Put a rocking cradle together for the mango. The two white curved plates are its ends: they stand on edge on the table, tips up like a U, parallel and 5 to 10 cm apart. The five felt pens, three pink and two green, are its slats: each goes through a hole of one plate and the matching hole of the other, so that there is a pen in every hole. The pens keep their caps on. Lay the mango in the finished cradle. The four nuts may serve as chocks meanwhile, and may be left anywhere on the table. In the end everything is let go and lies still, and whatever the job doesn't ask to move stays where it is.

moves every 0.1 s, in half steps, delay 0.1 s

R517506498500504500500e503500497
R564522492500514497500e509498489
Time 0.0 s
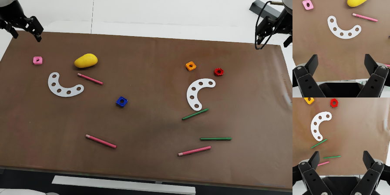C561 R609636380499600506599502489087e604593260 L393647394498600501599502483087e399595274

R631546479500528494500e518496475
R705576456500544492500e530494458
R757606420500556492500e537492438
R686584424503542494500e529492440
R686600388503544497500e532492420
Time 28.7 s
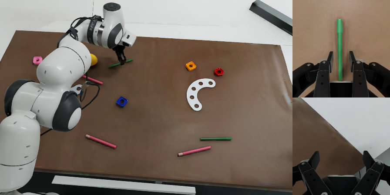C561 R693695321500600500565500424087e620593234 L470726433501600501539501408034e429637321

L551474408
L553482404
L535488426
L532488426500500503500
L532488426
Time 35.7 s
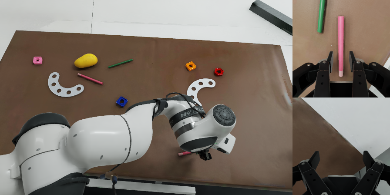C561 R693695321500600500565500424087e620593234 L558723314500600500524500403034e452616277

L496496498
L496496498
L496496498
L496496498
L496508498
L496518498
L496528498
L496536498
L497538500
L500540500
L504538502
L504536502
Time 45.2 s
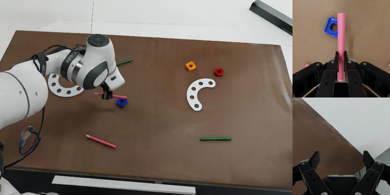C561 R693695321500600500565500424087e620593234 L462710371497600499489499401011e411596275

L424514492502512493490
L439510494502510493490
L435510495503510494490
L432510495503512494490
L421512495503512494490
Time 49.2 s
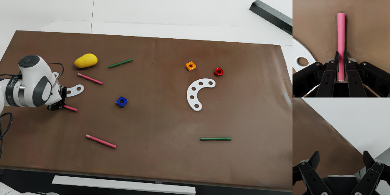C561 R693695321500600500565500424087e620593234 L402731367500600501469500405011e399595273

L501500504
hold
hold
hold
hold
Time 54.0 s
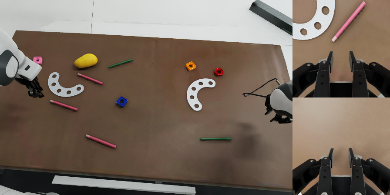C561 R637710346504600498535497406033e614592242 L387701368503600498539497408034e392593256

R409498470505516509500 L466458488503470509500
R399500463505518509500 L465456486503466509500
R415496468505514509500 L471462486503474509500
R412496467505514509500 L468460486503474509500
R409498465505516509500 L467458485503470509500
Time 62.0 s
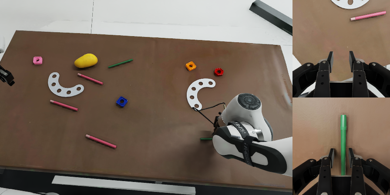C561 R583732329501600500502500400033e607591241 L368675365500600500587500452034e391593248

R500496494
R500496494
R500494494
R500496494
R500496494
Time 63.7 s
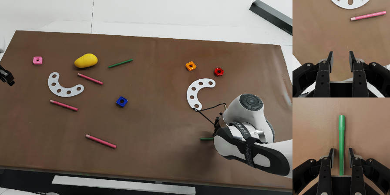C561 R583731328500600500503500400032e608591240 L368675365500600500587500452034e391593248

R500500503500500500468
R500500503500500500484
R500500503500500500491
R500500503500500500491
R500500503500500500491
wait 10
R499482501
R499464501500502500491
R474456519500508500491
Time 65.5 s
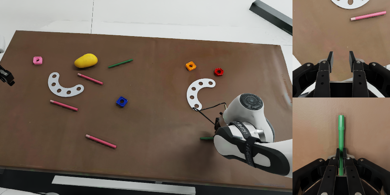C561 R583730328500600500503500400009e608591240 L368675365500600500587500452034e391593248

R452454534501512499491
R441462539501514499491
R429478544500518497491
R425492551497520497491
R420504558496520496491
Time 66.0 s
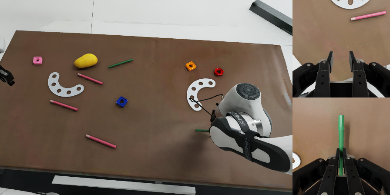C561 R575721335498600502498502400009e607591240 L368675365500600500587500452034e391593248

R442516546495516494491
R439520549495516494491
R435522553495518494491
R425516560496520496491
R439516546496516496491
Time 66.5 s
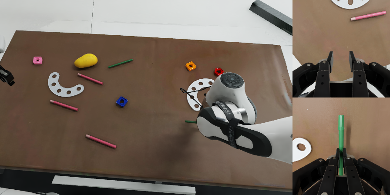C561 R564720344498600502490501401009e602591249 L368675365500600500587500452034e391593248

R435518547496518496491
R432518550496518496491
R423516558497520497491
R438518545496516498491
R435522547494518497491
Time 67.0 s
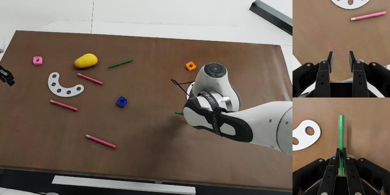C561 R553720353498600502482501402009e596593258 L368675365500600500587500452034e391593248

R436524549494518497491
R433524552496518496491
R438524545497516497491
R449536537497516497491
R462544527497514497491
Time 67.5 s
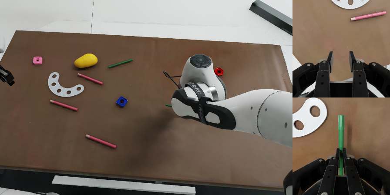C561 R543720361498600501475501403009e590595267 L368675365500600500587500452034e391593248

R471548519497512497491
R474546516497510497491
R475542515499510499491
R477536513499510499491
R481534512500508500491
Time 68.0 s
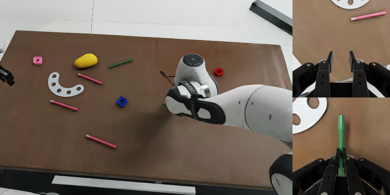C561 R540725363499600500472499404009e587598272 L368675365500600500587500452034e391593248

R484534509501508499491
R486534508501506499491
R486534505501506499491
R487532504501506499491
R489530505501506499491
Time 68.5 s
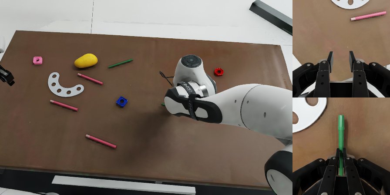C561 R539727364499600499471499404009e586599274 L368675365500600500587500452034e391593248

R490526504501506499491
R490524504501506499491
R490522504501506499491
R490522504501506499491
R490522504501506499491
R491522503
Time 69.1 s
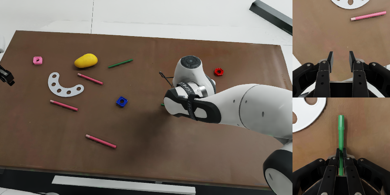C561 R538728364499600500471499404009e586599275 L368675365500600500587500452034e391593248

R494516503
R498508504
R501500504
R503498503
R504498502
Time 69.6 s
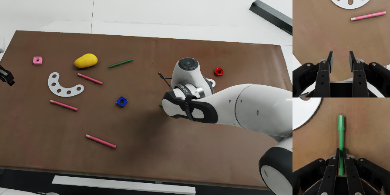C561 R537731364499600500468499405008e584600276 L368675365500600500587500452034e391593248

R504498502
hold
hold
R503500500500500500524
R503500500500500500524
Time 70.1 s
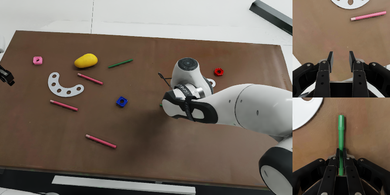C561 R537731365500600500469500405008e584600276 L367675365500600500587500452034e391593248

R503500500500500500524
R503500500500500500514
hold
hold
hold
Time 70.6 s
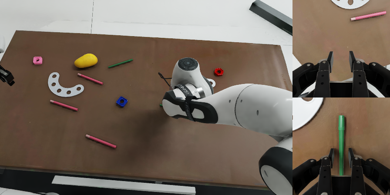C561 R537731365500600500469500405032e585600276 L367675365500600500587500452034e391593248

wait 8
R501480499
R501460499
R513448502504508504500
R525438504511516509500
R537442504518526513500
R545452499525532518500
R550466492528536524500
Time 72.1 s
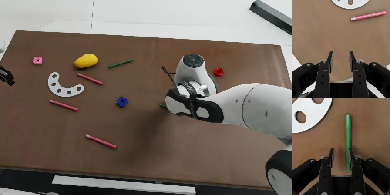C561 R539724369497600507462505408032e587598273 L367675365500600500587500452034e391593248

R550474486527536526500
R550476483527536529534
R550476486527536529534
R549476487526536531533
R550476489524536532520
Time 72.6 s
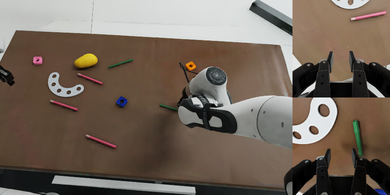C561 R547722372485595527442514420052e592595267 L367675365500600500587500452034e391593248

R547476492522528529507
R539478488519520520500
R527478491516514517500
R520480486515514516500
R522480491514512517500
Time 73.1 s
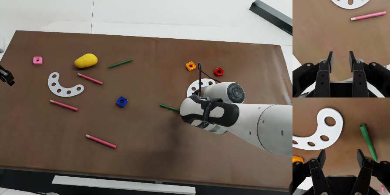C561 R553721373477588541427512433066e592594264 L367675365500600500587500452034e391593248

R516480496514512517500
R515476505515512519500
R511476509516512517500
R518478513518514522500
R523482519518516525500
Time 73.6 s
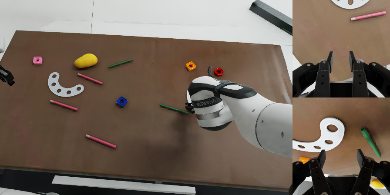C561 R558720371472582551419508442066e592594264 L367675365500600500587500452034e391593248

R523482522518514525500
R521488522515512519500
R514492517511508514500
R505496511508504512500
R503502509507504510500
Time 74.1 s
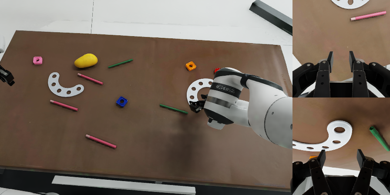C561 R563720373468575558414502450066e594594265 L367675365500600500587500452034e391593248

R504508507507504507500
R507512504507504507500
R506510503505502506500
R504506502
hold
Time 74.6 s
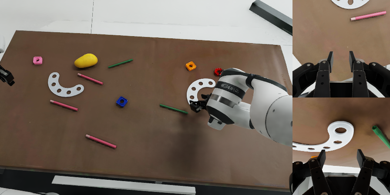C561 R563721374466572560413500451066e594595266 L367675365500600500587500452034e391593248

hold
hold
hold
hold
hold
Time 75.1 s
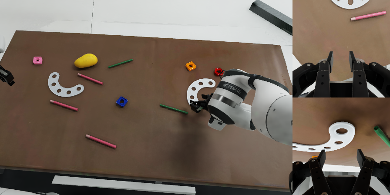C561 R564722375466571561412499452066e594595266 L367675365500600500587500452034e391593248

R496498498
R494498497
R496498498
hold
hold
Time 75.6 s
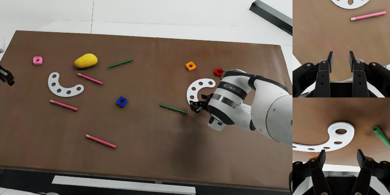C561 R563722375465571561413499451066e594595266 L367675365500600500587500452034e391593248

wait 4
R501508499
R501518499
R501528499
R500534500501500499500
R500536503
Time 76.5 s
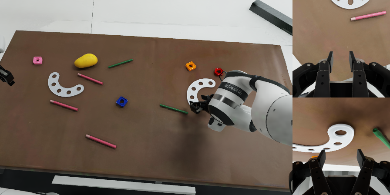C561 R563722374465570562412499452066e594595266 L367675365500600500587500452034e391593248

R501536504
R500536506
R498528504
R498526504
R498522507
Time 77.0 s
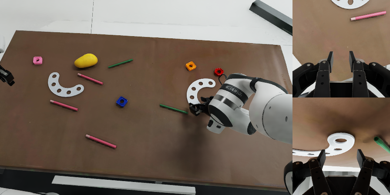C561 R564727374466570563412500452066e593596268 L367675365500600500587500452034e391593248

R498522507
R498522507
R498520507
R498520507
R498518507
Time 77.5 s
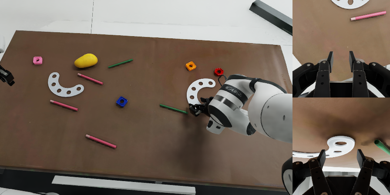C561 R564728374466570563412500452066e593596269 L367675365500600500587500452034e391593248

R498516507
R498514507
R498514507
R498512507
R498510507
R500506508
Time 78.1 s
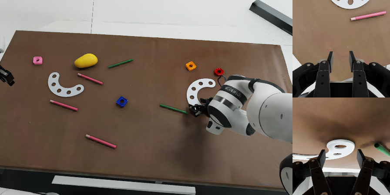C561 R564730373466570562413500452066e592596270 L367675365500600500587500452034e391593248

R498500507
R500498506
hold
hold
hold
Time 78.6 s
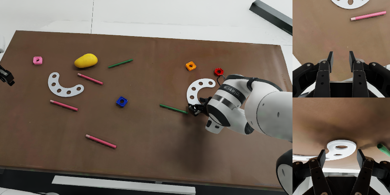C561 R563730375466570562413500452066e591597272 L367675365500600500587500452034e391593248

hold
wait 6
R500498497500500500460
R500498497500500500460
R500498497500500500460
R500498497500500500460
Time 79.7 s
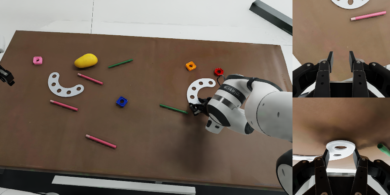C561 R563730375466570562412500452052e591597272 L367675365500600500587500452034e391593248

R500498497500500500460
R500498497500500500460
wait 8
R499482499501496499490
R499466499502490496490
R491458503506478489490
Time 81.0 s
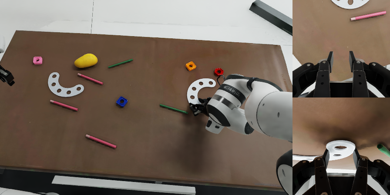C561 R564730374466571562413501451051e592597271 L367675365500600500587500452034e391593248

R483452508509466483490
R473458512510460482490
R466468513511456479490
R463476516511454479490
R460482521509454478490
